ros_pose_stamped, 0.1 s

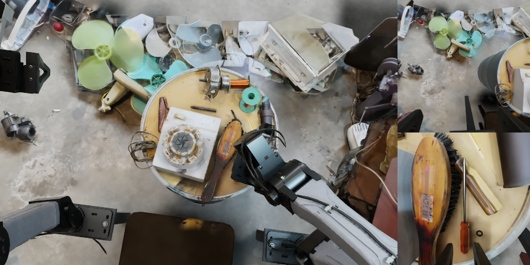R 184 -122 51, 25 21 -95, -12 -96 -24, 26. L 273 344 304, 45 -1 -89, 0 -100 2, 92. Camera 53 -21 822, 26 3 -97, 12 -99 0
right_pose: {position: {x: 0.1839, y: -0.1219, z: 0.0511}, orientation: {x: -0.984, y: 0.072, z: -0.117, w: 0.114}}
right_gripper: {position: 0.0261}
left_pose: {position: {x: 0.2733, y: 0.3441, z: 0.3042}, orientation: {x: 0.973, y: 0.001, z: 0.232, w: 0.008}}
left_gripper: {position: 0.0920}

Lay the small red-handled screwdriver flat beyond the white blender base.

right_pose: {position: {x: 0.1855, y: -0.1224, z: 0.0471}, orientation: {x: -0.984, y: 0.075, z: -0.122, w: 0.108}}
right_gripper: {position: 0.0260}
